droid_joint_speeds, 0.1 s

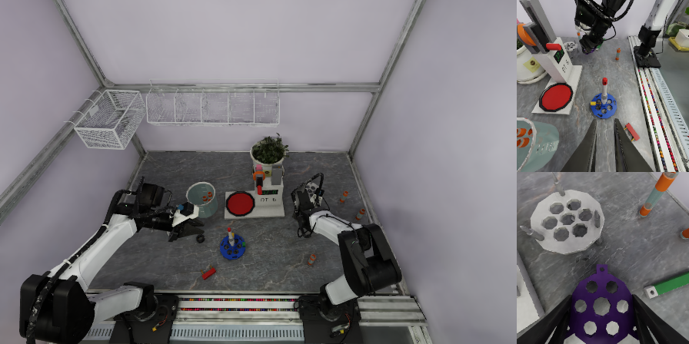R joints 17 87 41 -17 27 40, 332 -285 56, 54 -31 -78, -51 -86 0, 75. L joints -8 68 48 -49 57 65, 207 130 192, 6 -86 -51, -100 -7 0, 20. Camera -132 -64 886, 64 0 -77, 0 -100 0

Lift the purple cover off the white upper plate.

[-0.01, 0.25, -0.16, 0.39, -0.01, 0.01, 0.63, 0.00, 0.00, 0.00, 0.00, 0.00, 0.00, 0.79]
